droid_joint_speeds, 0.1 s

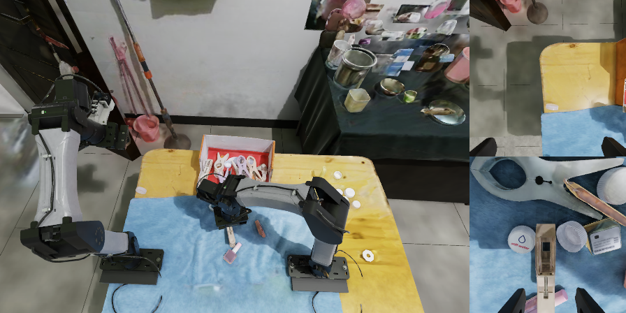R joints 67 103 74 -61 1 53, 120 -12 69, -1 -1 -100, 24 -97 0, 46. L joints 12 77 99 -85 7 12, 275 351 312, 45 -2 -89, -2 -100 1, 92. Camera -174 -13 923, 55 0 -83, 3 -100 3

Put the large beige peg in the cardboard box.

[0.01, -0.02, -0.02, 0.00, 0.00, 0.02, 0.50, 0.00, 0.00, 0.00, 0.00, 0.00, 0.00, 0.00]
